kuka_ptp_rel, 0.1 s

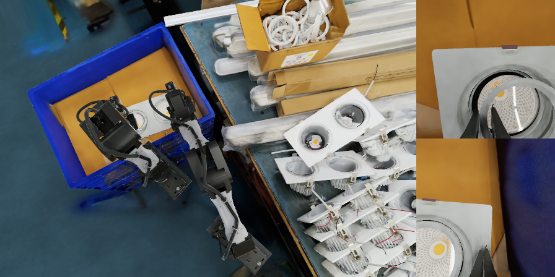R joints 66 146 96 -4 8 -5, 259 343 -67, 36 51 -78, 90 -41 15, 0. L joints 85 100 25 0 8 22, 46 441 -72, 16 26 -95, 88 -48 2, 13. Camera 53 4 1056, 15 13 -98, 67 -75 0

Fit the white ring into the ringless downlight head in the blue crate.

R: PTP_REL {A1 0.02, A2 0.07, A3 0.29, A4 -0.28, A5 0.02, A6 0.02}
L: GRIP(8.5)
